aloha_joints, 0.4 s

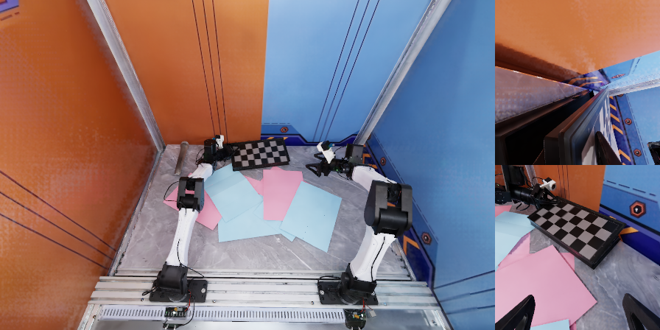R joints -9 114 80 -7 -54 -34, 510 -245 156, 57 73 -39, 79 -62 -1, 83. L joints -5 168 138 15 46 -58, 693 124 54, 62 -77 -18, -19 -37 91, 34. Camera -140 54 873, 65 1 -76, 1 -100 0
[-0.088, 2.937, 2.416, 0.268, 0.796, -1.008, 0.36, -0.152, 1.991, 1.399, -0.127, -0.941, -0.600, 0.89]

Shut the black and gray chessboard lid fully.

[-0.073, 2.926, 2.474, 0.053, 0.732, -0.897, 0.36, -0.153, 1.991, 1.399, -0.127, -0.940, -0.600, 0.90]
